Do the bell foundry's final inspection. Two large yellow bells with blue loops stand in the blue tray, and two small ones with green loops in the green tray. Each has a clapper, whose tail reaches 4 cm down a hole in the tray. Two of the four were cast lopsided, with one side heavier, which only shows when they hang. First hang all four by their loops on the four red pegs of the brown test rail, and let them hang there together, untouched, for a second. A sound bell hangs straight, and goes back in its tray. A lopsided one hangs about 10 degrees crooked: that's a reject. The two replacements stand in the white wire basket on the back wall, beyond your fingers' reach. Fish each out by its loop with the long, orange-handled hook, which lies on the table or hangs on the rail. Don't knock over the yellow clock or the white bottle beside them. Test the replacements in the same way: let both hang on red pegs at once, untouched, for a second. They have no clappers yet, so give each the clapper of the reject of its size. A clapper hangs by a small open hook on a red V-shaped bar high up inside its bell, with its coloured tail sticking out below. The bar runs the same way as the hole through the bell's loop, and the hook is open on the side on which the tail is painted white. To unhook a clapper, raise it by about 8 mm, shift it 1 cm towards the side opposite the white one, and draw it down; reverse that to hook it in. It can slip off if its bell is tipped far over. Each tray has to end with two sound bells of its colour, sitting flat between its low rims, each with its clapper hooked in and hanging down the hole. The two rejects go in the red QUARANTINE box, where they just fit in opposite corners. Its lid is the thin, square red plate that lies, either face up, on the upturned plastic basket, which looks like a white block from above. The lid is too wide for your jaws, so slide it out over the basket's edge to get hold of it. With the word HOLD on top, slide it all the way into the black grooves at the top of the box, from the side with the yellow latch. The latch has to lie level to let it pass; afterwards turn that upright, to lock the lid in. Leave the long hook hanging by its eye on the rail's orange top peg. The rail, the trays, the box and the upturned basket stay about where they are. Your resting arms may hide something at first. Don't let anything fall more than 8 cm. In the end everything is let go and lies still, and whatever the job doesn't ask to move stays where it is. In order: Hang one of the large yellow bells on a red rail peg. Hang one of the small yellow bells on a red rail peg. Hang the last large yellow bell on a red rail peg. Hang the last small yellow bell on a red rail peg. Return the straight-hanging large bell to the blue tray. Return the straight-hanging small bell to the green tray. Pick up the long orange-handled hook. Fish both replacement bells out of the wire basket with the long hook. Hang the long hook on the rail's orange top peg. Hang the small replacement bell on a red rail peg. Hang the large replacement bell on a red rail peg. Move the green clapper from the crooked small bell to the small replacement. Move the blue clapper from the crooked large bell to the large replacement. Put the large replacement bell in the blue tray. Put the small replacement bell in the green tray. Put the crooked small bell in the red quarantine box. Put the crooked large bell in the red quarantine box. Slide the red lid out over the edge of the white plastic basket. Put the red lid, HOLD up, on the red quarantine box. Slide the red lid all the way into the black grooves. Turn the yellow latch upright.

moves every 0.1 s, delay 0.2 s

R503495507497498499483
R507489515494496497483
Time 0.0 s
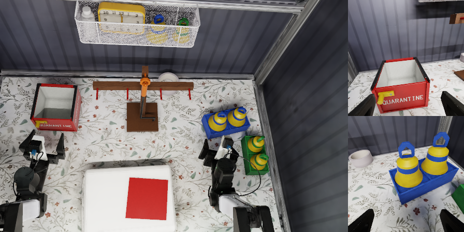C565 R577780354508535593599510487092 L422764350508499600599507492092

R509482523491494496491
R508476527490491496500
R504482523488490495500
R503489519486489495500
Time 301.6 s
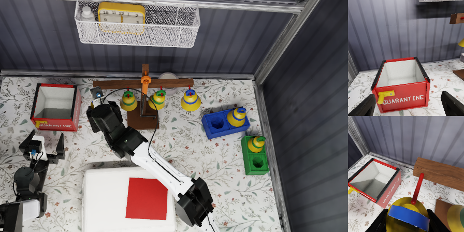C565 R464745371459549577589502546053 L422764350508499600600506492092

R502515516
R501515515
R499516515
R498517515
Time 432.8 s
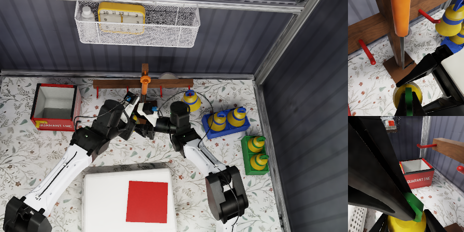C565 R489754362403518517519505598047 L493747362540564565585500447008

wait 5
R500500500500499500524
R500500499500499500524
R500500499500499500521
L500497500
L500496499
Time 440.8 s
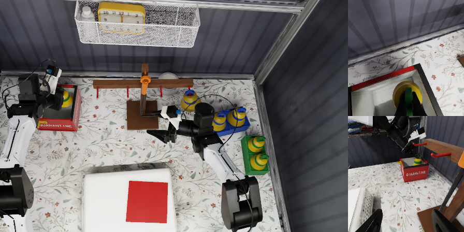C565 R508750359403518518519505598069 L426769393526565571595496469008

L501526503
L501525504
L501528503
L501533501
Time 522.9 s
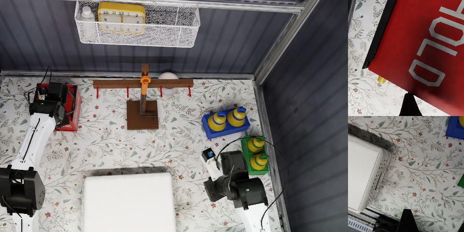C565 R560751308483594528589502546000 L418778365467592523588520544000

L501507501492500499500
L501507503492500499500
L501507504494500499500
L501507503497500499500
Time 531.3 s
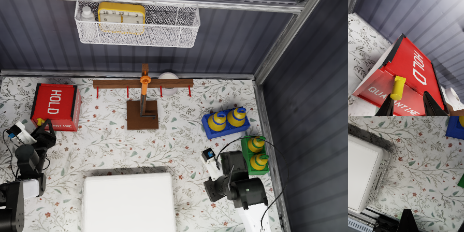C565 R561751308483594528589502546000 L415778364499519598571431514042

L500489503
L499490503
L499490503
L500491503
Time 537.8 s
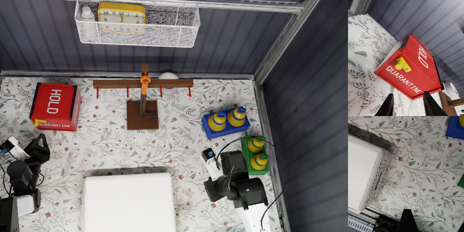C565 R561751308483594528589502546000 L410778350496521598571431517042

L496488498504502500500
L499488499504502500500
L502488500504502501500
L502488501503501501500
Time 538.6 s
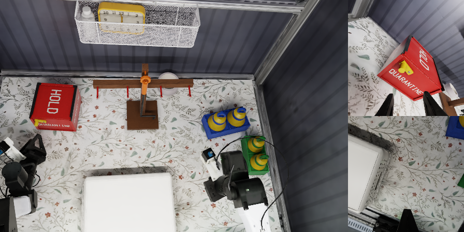C565 R561751308483594528589502546000 L408776350497519598571431515042

L501497500
hold
hold
L498507512
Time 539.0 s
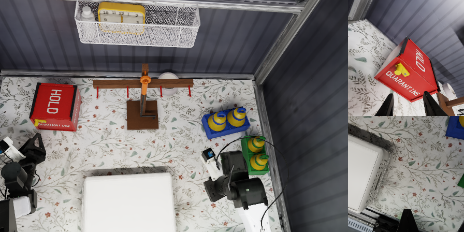C565 R561751308483594528589502546000 L408775350498517598571431514042

L495514524
L495519536
L496519541
L498511536
L499505532
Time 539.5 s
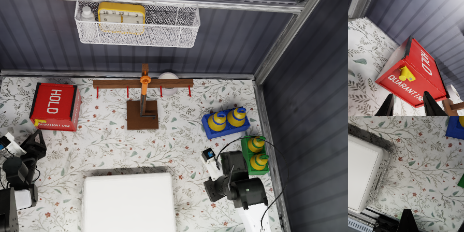C565 R561751308483594528589502546000 L406780358498518598571431514042

L501504521
L502505513
L501509506
L500509505
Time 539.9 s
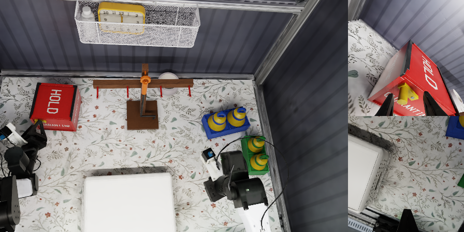C565 R561751308483594528589502546000 L405779365499515599572432511042

L505506505
L509504506
L511497505
L509490503
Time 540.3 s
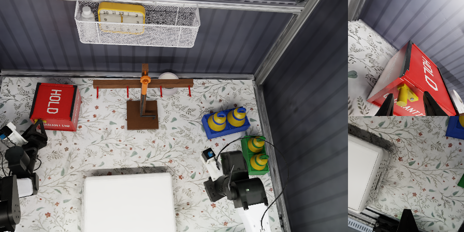C565 R561751308483594528589502546000 L407779365498515599572432512042

L509485502
L512479502
L514482503
L515488502
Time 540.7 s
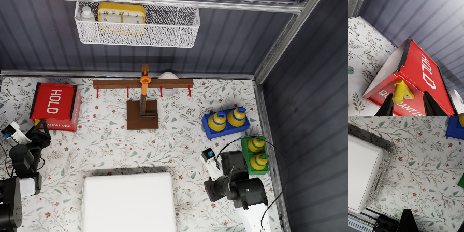C565 R561751308483594528589502546000 L409777365497518598572432515042

L512493502
L510494502
L507493501
L505493501
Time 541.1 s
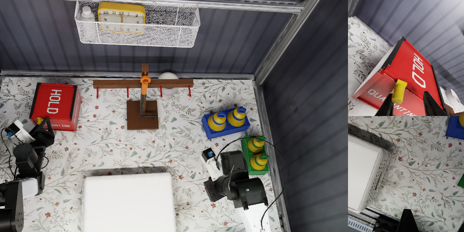C565 R561751308483594528589502546000 L413776366497518598572432514042

L503492501
L502493501
L502493501
L502493501
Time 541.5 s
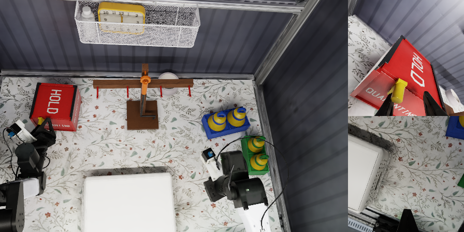C565 R561751308483594528589502546000 L413776366497518598572432515042

L502493501
L502494502
L501494502
L500495502
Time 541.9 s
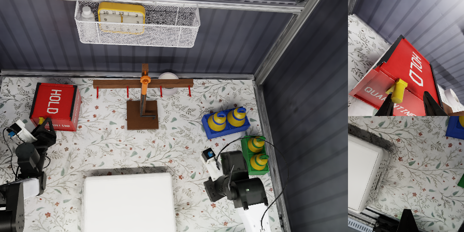C565 R561751308483594528589502546000 L414776365497519598571431515042

L499495502
L499496502
L499496502
L500497501
L500497501
L500497501
L500497501
L500497501
L500497501
L500497501
L500497501
L500497501
L500497501
L500497501
L500497501
R489504491500501500540 L497500499
R477508482499503500540 L494504497
R468511474499505500540 L494504497
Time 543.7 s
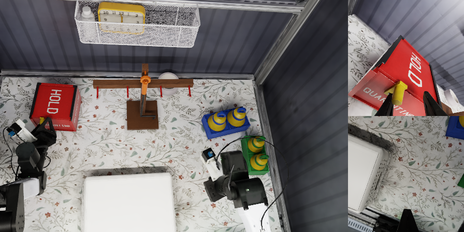C565 R560752308483594528589502546015 L414775366497518598571431515042

R468511473499509500531 L498504497
R478509482499512500523 L498504497
R479510484500514500508 L499505497
R477511483500515500500 L499505497
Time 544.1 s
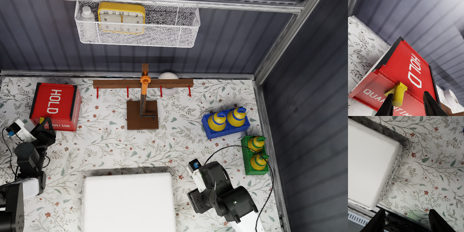C565 R548755297483595525587503549069 L414775366497518598571431514042

R480509485500512500500 L499506497
R479509484500514500500 L499505487
R478510484501515500500 L499505476
R478511484500512500500 L500506474
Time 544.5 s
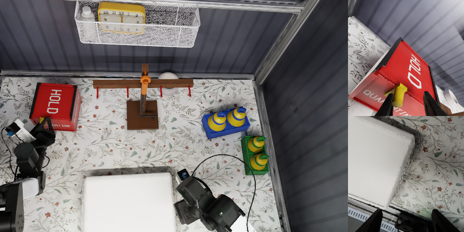C565 R541757291485596525591503542069 L413774365497516599571431513043

R478512484500513500500 L500504473497500500500
R476511484501515500500 L499504473496499500500
R474511483501513500500 L499510472493499500500
R473512481501513500500 L498514473492499500500
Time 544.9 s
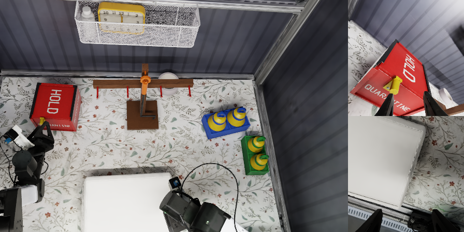C565 R533761283487596524593503536069 L414770359499510599572431508043

R472510482502514501500 L498517475491499500500
R468509480502514501500 L498519475490499500500
R477504489502512502500 L498521481490499500500
R475502489503512503500 L498523487489499500500
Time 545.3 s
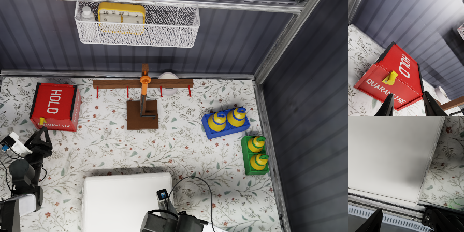C565 R524766274492597523595501530069 L414767352499508600572430506043

R473502486503512503500 L498527491488499500500
R467505479502510501500 L499529492488499500500
R476504486502509501500 L498529492488498500500
R477505487502510501500 L498529492488498500500
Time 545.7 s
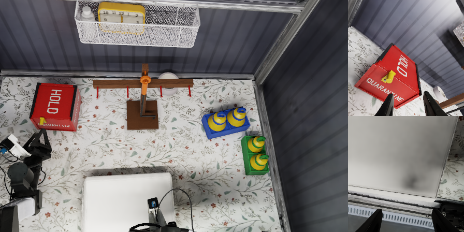C565 R515769267493597523597501523069 L414765351499507600572431505043

R475505485502510502500 L498527493489498499500
R467508479502509501500 L498521495491499499500
R477507486502507501500 L498514497493499499500
R481514491502507501500 L499509498496499500500
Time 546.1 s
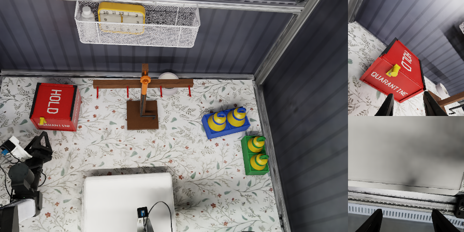C565 R507772260494597523599502516069 L415770349499513599572431510043

R485522493502507501500 L499505499
R488534496502505500500 L500502499
R493543500502504499500
R499543505502503499500
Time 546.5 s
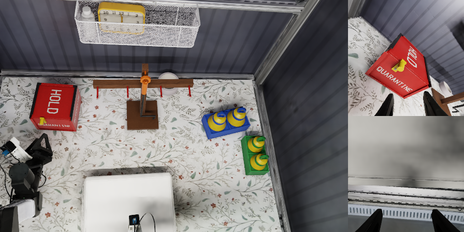C565 R501778256494597523599503511069 L414772349498517599571431513043

R498538506502502500500
R496525505
R497514504
R499506503
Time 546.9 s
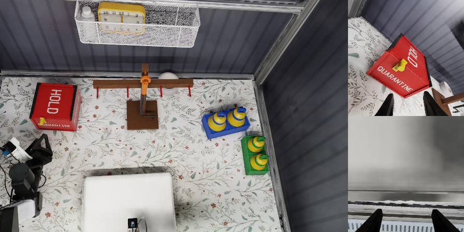C565 R501790257496597523600502509069 L414773349498517599571431513043

R502504503
R505504503502501498500
R506504508502501497500
R505504512502501497500
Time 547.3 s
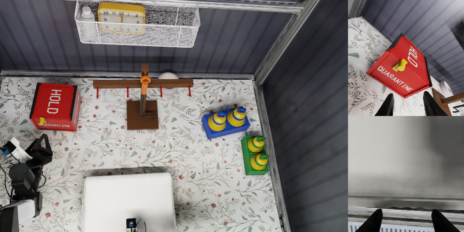C565 R499790257493597523599505509069 L414773349498517599571431513043

R504503515
R503502515
R502502514502498498500
R502502515502498498500
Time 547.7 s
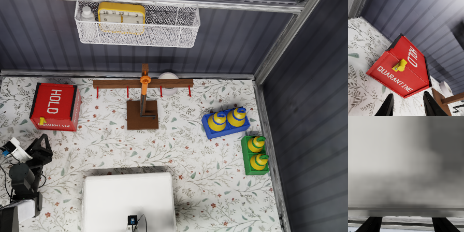C565 R500791260494597523600504507069 L414772349498517599571431513043

R502502511502498498500
R502502511502498498500
R502501510502498498500
R502502511502498498500
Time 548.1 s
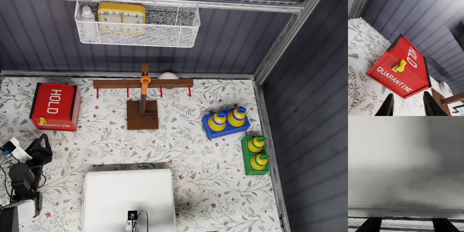C565 R499791263494597523600504507069 L414772349498516599571431513043

R502501511
R501502511
R501502511
R501502508
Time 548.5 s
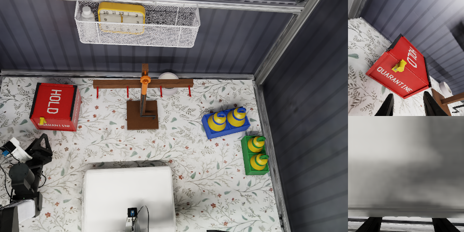C565 R499791266495597523600504507069 L414772349498516599571431513043

R501501506
R501501503
R501501503
R501501503
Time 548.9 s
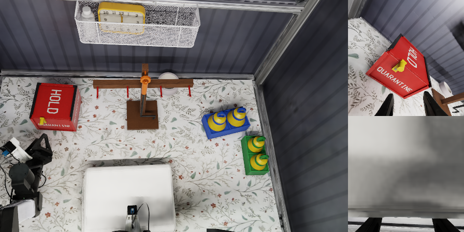C565 R499791267495597524600504508069 L414772349498516599571431513043

R501501503
R501501503
R501500503
R501499502
hold
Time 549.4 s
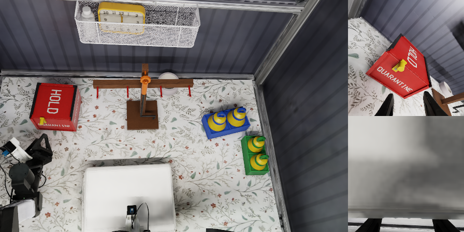C565 R499791267495597524600503509069 L414772349498516599571431513043

hold
hold
hold
R500498492 L504494495500500500540
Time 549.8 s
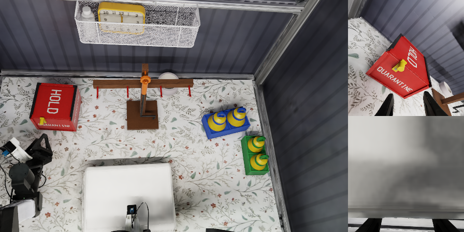C565 R499791268495597525600502509069 L414772349498516599571431513043

R501496484 L508487490500501500540
R501482485 L510481486500500500530
R501468487 L511475485500500500510
R500454493499502502523 L508485490499500500505
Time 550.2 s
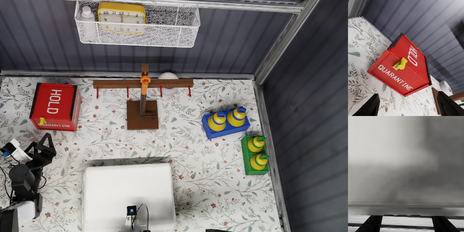C565 R500791265497597526599501510069 L415770346498516599572431513086

R502446495499502503523 L503498494497499499500
R506452495499501502512 L501508497495499499500
R514457497 L502507497496500499500
R520464499 L502504498
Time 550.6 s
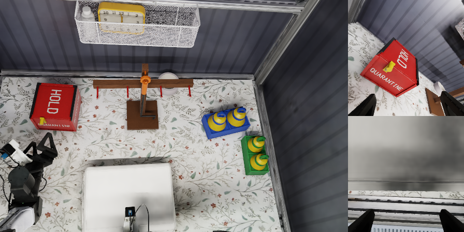C565 R498778265494596526599504509092 L417765344498515599572431512091

R521467501 L502502498
R518468502 L502500499
R513475502 L502498499
R511479501 L501497499
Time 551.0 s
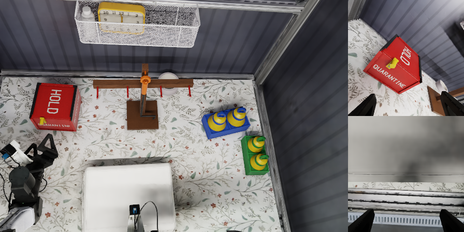C565 R503770266496597526600502509092 L417767344498518598572432514091

R510481500 L500496500
R508481500 L499498500
R506481500
R506482500
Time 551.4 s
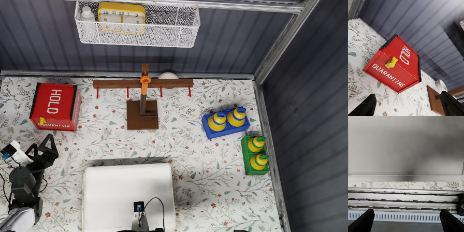C565 R506766267497597526600501509092 L418766344498517598572431513091

R506483499
R506483499
R505484499
R503486499
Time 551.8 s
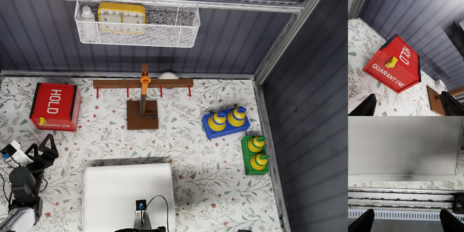C565 R507763267497597526600500509092 L418766344498517598571431513091

R502489498
R501490498
R500491498499501503500
R500491498499501503500
